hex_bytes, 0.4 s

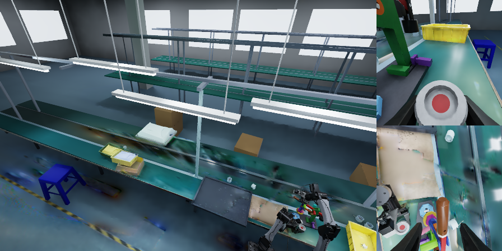R 1026 1439 1004, -22 83 51, 50 -35 79, 55. L 1070 1714 878, 97 15 -17, -18 2 -98, 60. Camera 1754, 0 54 84, 100 0 0

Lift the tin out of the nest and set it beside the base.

8008008008008008006508098047FE800800800CBB
